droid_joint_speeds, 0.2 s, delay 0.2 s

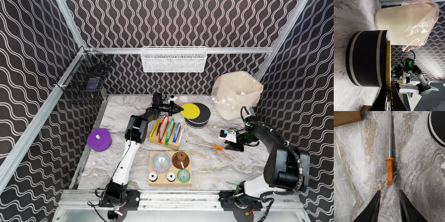R joints -11 87 55 -57 -29 -88, 263 -278 75, 12 46 -88, 97 -25 0, 32. L joints -17 158 121 24 78 -76, 523 -34 83, -10 -99 -7, -3 -6 100, 5. Camera -130 56 870, 63 1 -77, 1 -100 -1

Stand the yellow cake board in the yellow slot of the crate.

[0.00, 0.00, 0.00, 0.00, 0.00, 0.00, 0.63, -0.01, 0.03, 0.11, 0.17, -0.04, -0.18, 1.00]
